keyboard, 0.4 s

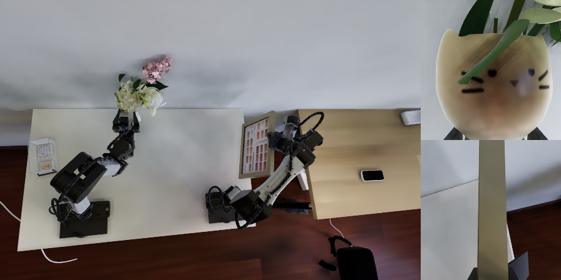R 440 911 278, -15 78 61, 96 27 -10, 19. L -158 989 375, -6 -6 100, 100 2 6, 52. Camera 1158, 19 95 25, 98 -19 0

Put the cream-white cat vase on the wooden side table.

R> x19 L> a3 f3 w9 q1 x3
